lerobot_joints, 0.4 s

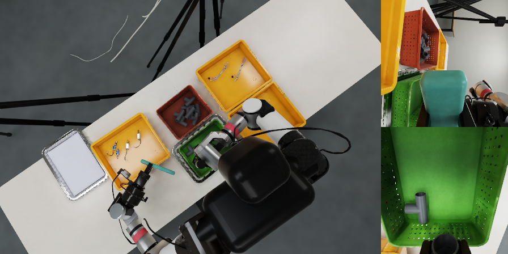R joints -73 -21 67 -114 -51 99 98, 183 37 149, -3 4 -100, -100 -6 2, 23. L joints -4 49 9 -79 135 75 108, 300 284 197, 56 -81 -17, 9 -15 98, 28. Camera 244 81 1271, 9 -6 -99, -58 -81 0
{"right_j1.pos": -73.0, "right_j2.pos": -20.7, "right_j3.pos": 67.2, "right_j4.pos": -114.1, "right_j5.pos": -51.4, "right_j6.pos": 98.8, "right_j7.pos": 97.7, "right_grip.pos": 54, "left_j1.pos": -4.3, "left_j2.pos": 49.1, "left_j3.pos": 8.7, "left_j4.pos": -78.9, "left_j5.pos": 135.0, "left_j6.pos": 75.1, "left_j7.pos": 108.3, "left_grip.pos": 66}

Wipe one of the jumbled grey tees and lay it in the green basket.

{"right_j1.pos": -72.8, "right_j2.pos": -18.3, "right_j3.pos": 75.3, "right_j4.pos": -108.4, "right_j5.pos": -44.9, "right_j6.pos": 93.0, "right_j7.pos": 99.6, "right_grip.pos": 41, "left_j1.pos": -4.3, "left_j2.pos": 49.1, "left_j3.pos": 8.7, "left_j4.pos": -78.9, "left_j5.pos": 135.0, "left_j6.pos": 75.1, "left_j7.pos": 108.3, "left_grip.pos": 0}
